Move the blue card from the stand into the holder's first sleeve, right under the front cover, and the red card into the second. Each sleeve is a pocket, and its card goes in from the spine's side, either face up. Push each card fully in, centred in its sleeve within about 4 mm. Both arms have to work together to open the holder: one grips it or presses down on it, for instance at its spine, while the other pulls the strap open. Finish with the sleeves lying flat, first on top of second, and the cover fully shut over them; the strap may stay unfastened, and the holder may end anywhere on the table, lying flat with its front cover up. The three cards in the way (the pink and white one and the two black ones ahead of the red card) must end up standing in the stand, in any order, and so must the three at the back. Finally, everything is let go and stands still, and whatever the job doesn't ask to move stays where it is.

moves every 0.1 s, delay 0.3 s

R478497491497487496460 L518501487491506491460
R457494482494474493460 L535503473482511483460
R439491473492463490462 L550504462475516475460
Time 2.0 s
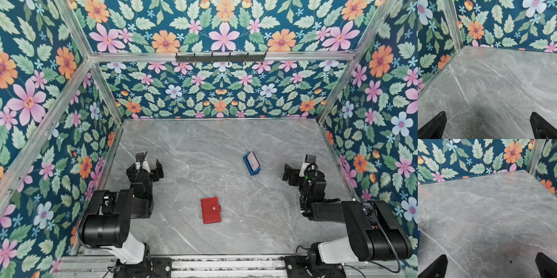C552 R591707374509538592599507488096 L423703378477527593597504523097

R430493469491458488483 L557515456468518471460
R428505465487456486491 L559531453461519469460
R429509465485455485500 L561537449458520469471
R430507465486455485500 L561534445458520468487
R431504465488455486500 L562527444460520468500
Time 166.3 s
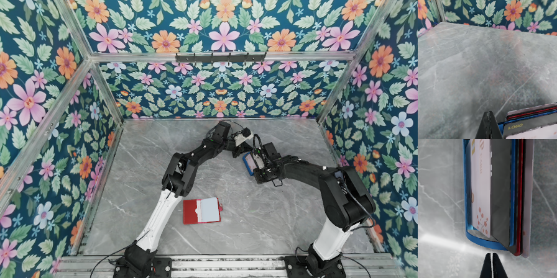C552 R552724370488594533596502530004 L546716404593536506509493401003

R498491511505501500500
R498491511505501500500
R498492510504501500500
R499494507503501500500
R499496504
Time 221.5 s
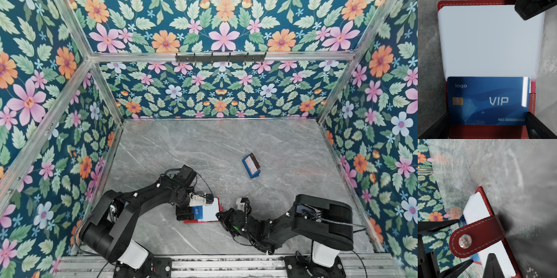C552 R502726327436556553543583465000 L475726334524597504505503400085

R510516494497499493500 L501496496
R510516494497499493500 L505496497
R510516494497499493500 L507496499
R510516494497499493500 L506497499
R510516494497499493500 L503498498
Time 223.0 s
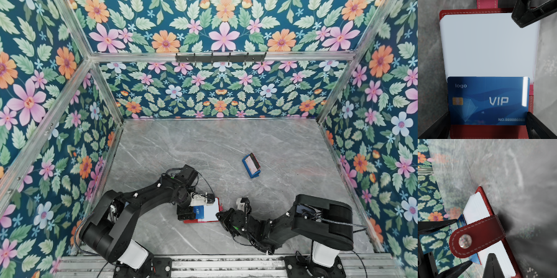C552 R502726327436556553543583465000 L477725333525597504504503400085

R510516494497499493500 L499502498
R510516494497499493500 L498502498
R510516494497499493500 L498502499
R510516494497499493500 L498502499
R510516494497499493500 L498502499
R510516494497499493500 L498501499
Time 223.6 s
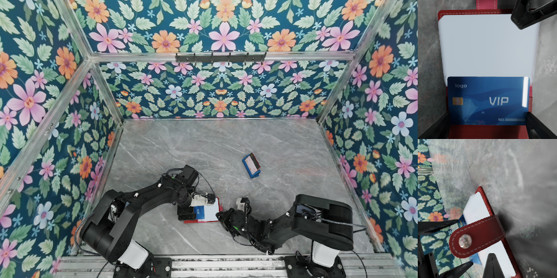C552 R502726327436556553543583465000 L477725333525597504506502400085

R510516494497499493500 L498501499
R510516494497499493500
R510516494497499493500
R510516494497499493500
R510516494497499493500
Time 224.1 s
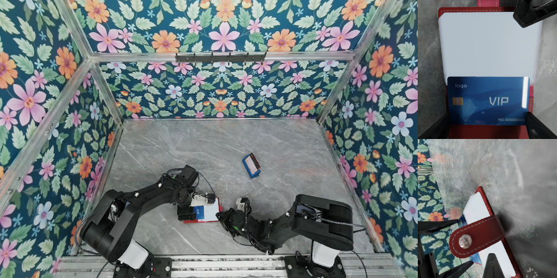C552 R502726327436556553543583465000 L477726333523597504506502400085

R510516494497499493500
R510516494497499493500 L499501499
R510516494497499493500 L500501500
R510516494497499493500 L500501500
R510516494497499493500
R510516494497499493500
R510516494497499493500
R510516494497499493500
R510516494497499493500
R510516494497499493500
R510516494497499493500
R510516494497499493500
R510516494497499493500 L502501500
R510516494497499493500 L504501500500500499500
R510516494497499493500 L506501500
R510516494497499493500 L507501500
R510516494497499493500 L509500500500500498500
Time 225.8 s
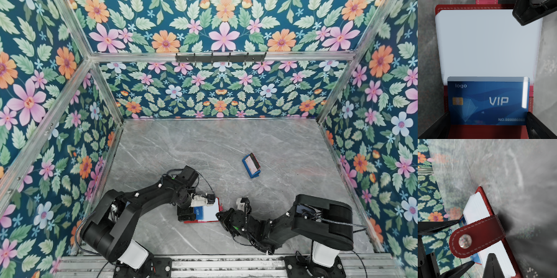C552 R502726327436556553543583465000 L477726333523597504506502400085

R510516494497499493500 L509500500
R510516494497499493500 L507499501
R510516494497499493500 L506499500
R510516494497499493500 L505498500
R510516494497499493500 L505498500
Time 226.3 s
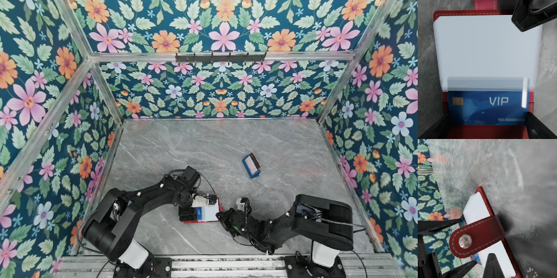C552 R502726327436556553543583465000 L478727333524597504505503400085

R510516494497498493500 L505498500
R510516494497499493500 L505498500
R510516494497499493500 L505498501
R510516494497499493500 L505499501
R510516494497499493500 L504498501
R510516494497499493500 L500498501
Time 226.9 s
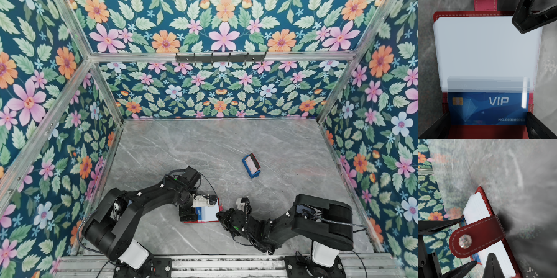C552 R502726327436556553543583465000 L478727333524597504506503400085

R510516494497499493500 L496498501
R510516494497499493500 L492498500
R510516494497498493500 L489498500
R510516494497498493500 L490498499500501499500
R510516494497499493500 L489497499
R510516494497499493500 L489496499
R510516494497498493500 L489496499
R510516494497499493500 L489496498
R510516494497498493500 L493497498
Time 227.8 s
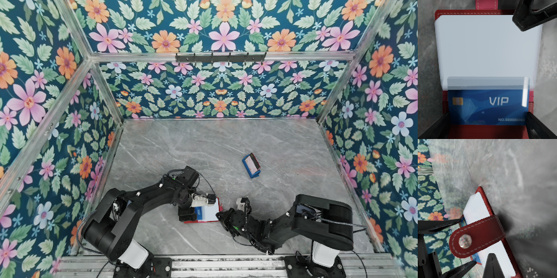C552 R502726327436556553543583465000 L478727333526597504506502400085

R510516494497498493500 L495497498
R510516494497498493500 L497498498
R510516494497498493500 L498498499
R510516494497499493500 L498498499
R510516494497498493500 L498498499
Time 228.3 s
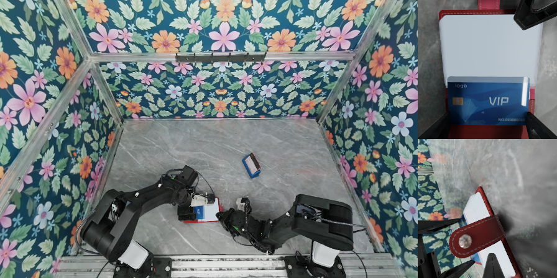C552 R502726327436555553543583465000 L477726333526597504506503400085

R510516494497498493500 L497498499
R510516494497498493500 L497498499
R510516494497498493500 L497498499
R510516494497498493500 L497498500
R510516494497499493500 L498498500
R509516494497498493500 L498498500
R510516494497498493500 L498498500
R509516494497498493500 L498498501
R509516494497498493500 L499499501
R509516494497498493500
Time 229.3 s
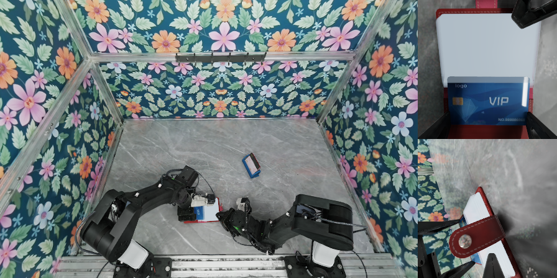C552 R502726327436555553543583465000 L477726333525597504506502400085

R509516494497498493500
R509516494497498493500 L499501501
R509516494497498493500 L499501501
R510516494497498493500
R509516494497498493500
R509516494497498493500
R509516494497498493500
R509516494497498493500
R510516494497498493500
R510516494497498493500
R509516494497498493500
R509516494497498493500 L499502500
R509516494497498493500 L499502500
R509516494497498493500 L499502499
R509516494497498493500 L499502499
R510516494497498493500 L499502499
R510516494497498493500 L499502499
R509516494497498493500 L499502499
R509516494497498493500 L499502499
R509516494497498493500 L499502499
R509516494497498493500
R509516494497498493500
R509516494497498493500
R509516494497498493500
R509516494497498492500
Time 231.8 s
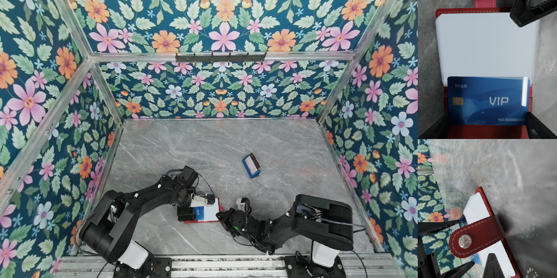C552 R502726327436555553543583465000 L477726333525597504505503400085

R509516494497498493500
R509516494497498493500 L500499500
R509516494497498493500 L500499501
R509516494497498493500
R509516494497498493500
R509516494497498493500
R509516494497498493500
R509516494497498493500 L501498501
R509516494497498493500 L501498501
R509516494497498493500 L501498501
R509516494497498493500 L501498501
R509516494497498493500 L501498501
R509516494497498493500 L501498501
R509516494497498493500 L501498501
R509516494497498493500 L501498501
R509516494497498493500
R509516494497498493500
R509516494497498493500
R509516494497498493500
R509516494497498493500
R509516494497498493500
R509516494497498493500
R509516494497498493500
R509516494497498493500
R509516494497498493500
R509516494497498493500
R509516494497498493500
R509516494497498493500
R509516494497498493500
R509516494497498493500 L501499501
R509515494497498493500 L502499501
R509516494497498493500 L502500500
R509516494497498493500 L502500500
R509516494497498493500 L502501500
R509516494497498493500 L503501500
R509516494497498493500 L503501500
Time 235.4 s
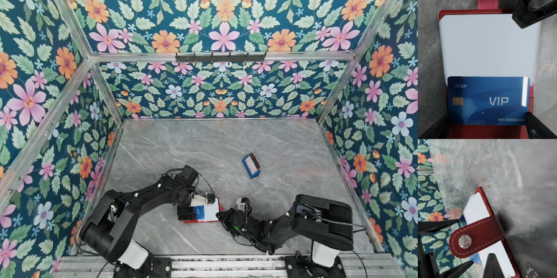C552 R502726327436555553543583465000 L477725333525597504505503400085

R509516494497498493500 L502502500
R509516494497498492500 L501502500
R509516494497498493500 L501502499
R509516494497498493500 L501502499
R509516494497498493500 L501502499
R509516494497498493500 L501502500
R509516494497498493500 L500502500
R509516494497498493500 L500502500
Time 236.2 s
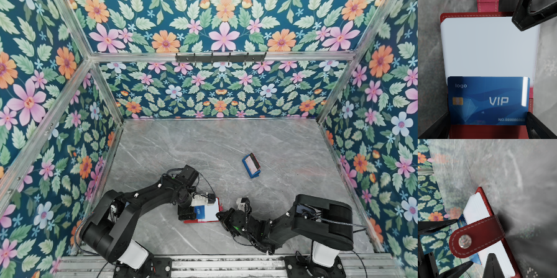C552 R502726327436555553543583465000 L478725333525597504505503400085

R509516494497498493500 L500502500
R509516494497498493500
R509516494497498493500
R509516494497498493500
R509516494497498493500
R509516494497498493500
R509516494497498493500
R509516494497498493500
R509516494497498493500 L498501499
R509516494497498493500 L497501499
R509516494497498493500 L495502498
R509516494497498493500 L494502498
R509515494497498493500 L495502498
R509516494497498493500 L495502497
R509516494497498493500 L495502497
R509516494497498493500 L496502497
R509516494497498493500 L496502497
R509516494497498493500 L496502497
R509516494497498493500 L496502497
R509516494497498493500 L496501498
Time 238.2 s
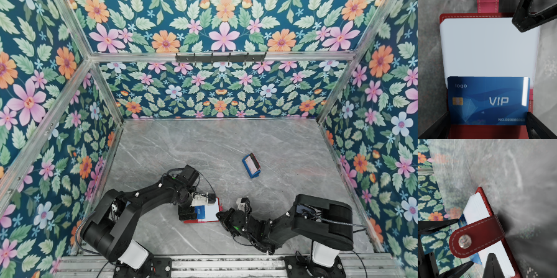C552 R502726327436555553543583465000 L478726333526597504506503400085

R509516494497498493500 L497501498
R509516494497498493500 L497501498
R509516494497498493500 L497501498
R509516494497498493500 L496501497
R509516494497498493500 L495501497
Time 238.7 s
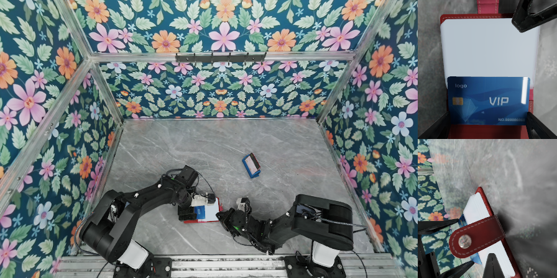C552 R502726327436555553543583465000 L478726333527596505506503400085

R509516494497498493500 L495500497
R509515494497498493500 L495500497
R509516494497498493500 L499498499
R509516494497498493500 L504495503
R509516494497498493500 L507494505502499497500
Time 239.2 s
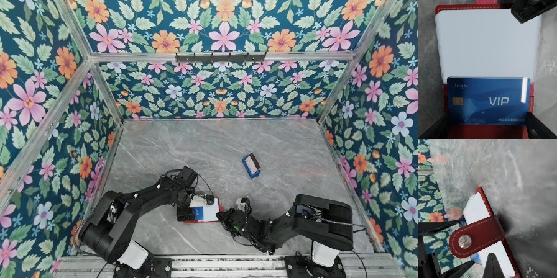C552 R502726327436555553543583465000 L475727331523597503505502400085

R509516494497498493500 L507494505502499497500
R509516494497498493500 L508494505502499497500
R509516494497498493500 L508494505502499497500
R509516494497498493500 L507494505502499497500
R509516494497498493500 L506495505501499497500
R509516494497498493500 L506495505501499497500
R509516494497498493500 L506496504
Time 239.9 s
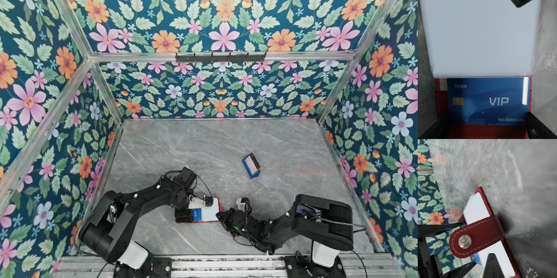C552 R502726327436555553543583465000 L474727331522597503505502400085

R509516494497498493500 L504497503
R509515494497498493500 L502499501
R509516494497498493500
R509516494497498493500
R509516494497498493500
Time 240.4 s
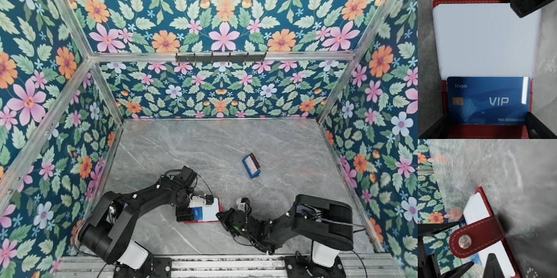C552 R502726327436555553543583465000 L475726332524597504506503400085

R509516494497498493500
R509516494497498493500 L502500501
R509516494497498493500 L503501501
R509516494497498493500 L504501501
R509516494497498493500 L504502500
R509516494497498493500 L504502499
R509516494497498493500 L504503499
